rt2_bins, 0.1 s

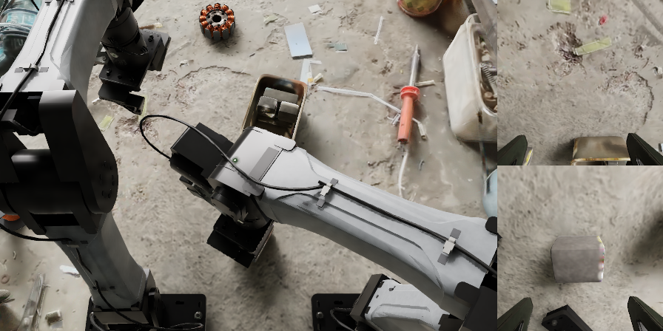R 135 11 119, 0 0 -100, 86 -51 0, 89. L 371 194 147, 0 -2 -100, 96 -28 1, 92. Camera -2 9 724, 36 1 -93, 0 -100 -1

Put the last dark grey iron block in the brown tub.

0 128 128 123 129 128 129 7 128 128 128 128 128 128 1
